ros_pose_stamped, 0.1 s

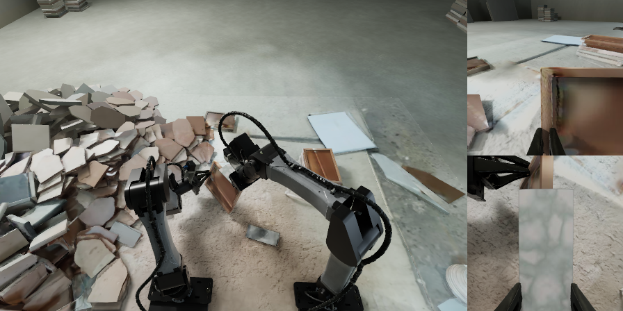R 319 51 169, 29 28 -91, 65 -76 -2, 47. L 414 188 77, 64 -76 -11, -77 -64 1, 9. Camera -101 43 824, 64 4 -77, 4 -100 -2
right_pose: {position: {x: 0.3189, y: 0.0513, z: 0.1693}, orientation: {x: -0.917, y: -0.340, z: -0.190, w: 0.080}}
right_gripper: {position: 0.0470}
left_pose: {position: {x: 0.4136, y: 0.1883, z: 0.0773}, orientation: {x: 0.675, y: -0.313, z: 0.605, w: 0.285}}
left_gripper: {position: 0.0086}

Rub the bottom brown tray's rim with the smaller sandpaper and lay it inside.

right_pose: {position: {x: 0.3192, y: 0.0591, z: 0.1644}, orientation: {x: -0.922, y: -0.331, z: -0.189, w: 0.069}}
right_gripper: {position: 0.0028}
left_pose: {position: {x: 0.4124, y: 0.1872, z: 0.0768}, orientation: {x: 0.676, y: -0.312, z: 0.601, w: 0.291}}
left_gripper: {position: 0.0000}
